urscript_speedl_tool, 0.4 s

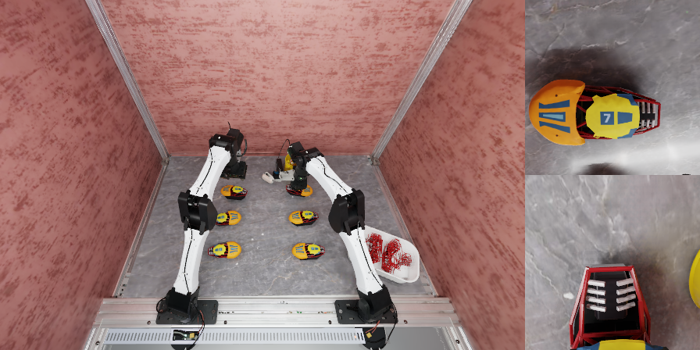R 163 820 610, -4 98 20, 12 -19 97, 40. L -110 746 593, 5 98 18, 99 -3 -12, 63. Camera 888, 1 77 63, 100 -1 0

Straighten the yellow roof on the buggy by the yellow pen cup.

speedl(in_tool([-0.001, -0.002, 0.001, 0.00, 0.00, 0.00]), a=5) # right
rq_move(153) # right
speedl(in_tool([0.000, 0.000, 0.000, 0.00, 0.00, 0.00]), a=5) # left
rq_move(81) # left
